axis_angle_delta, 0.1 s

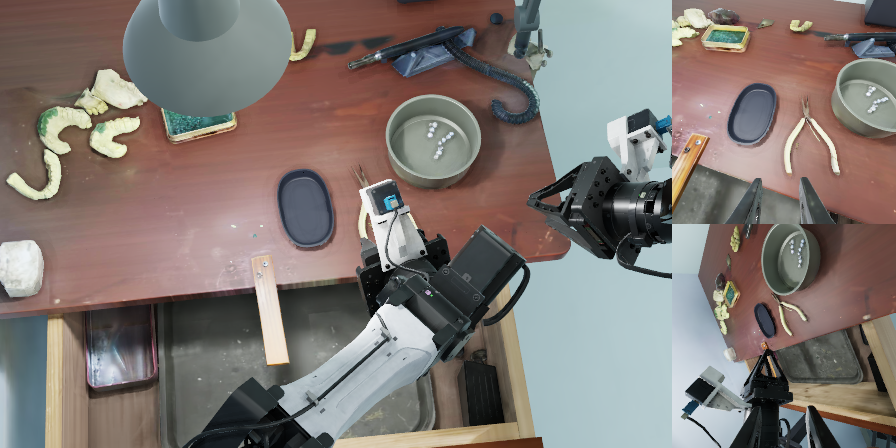R 373 -221 210, 40 57 -72, -38 -60 -70, 33. L 399 -52 100, 75 25 -61, 30 -96 -2, 28. Camera 3 42 1119, 38 -4 -92, -11 -99 0

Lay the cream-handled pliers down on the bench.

right position: 0.0 0.0 0.0; rotation: -0.53 0.82 -0.20 0.1; gripper: 3.4
left position: -0.1 0.0 -0.4; rotation: 0.52 0.85 -0.09 0.6; gripper: 2.8
